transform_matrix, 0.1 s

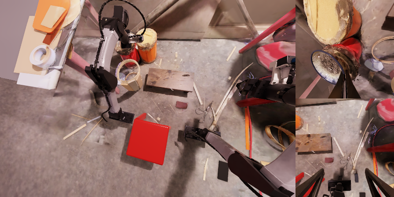R 276 -361 317, 48 -1 -88, -1 -100 1, 93. L 524 313 206, 44 11 -89, -87 -20 -45, 5. Camera 67 19 730, 17 14 -98, 21 -97 -11
right matrix: 0.878 -0.013 0.478 0.276 -0.007 -1.000 -0.014 -0.361 0.478 0.008 -0.878 0.317; gripper: 0.093
left matrix: 0.231 -0.869 0.438 0.524 -0.973 -0.202 0.112 0.313 -0.009 -0.452 -0.892 0.206; gripper: 0.005

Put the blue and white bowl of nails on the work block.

right matrix: 0.878 -0.013 0.478 0.276 -0.007 -1.000 -0.013 -0.361 0.478 0.008 -0.878 0.317
left matrix: 0.261 -0.861 0.437 0.512 -0.965 -0.233 0.118 0.282 0.000 -0.452 -0.892 0.212; gripper: 0.000
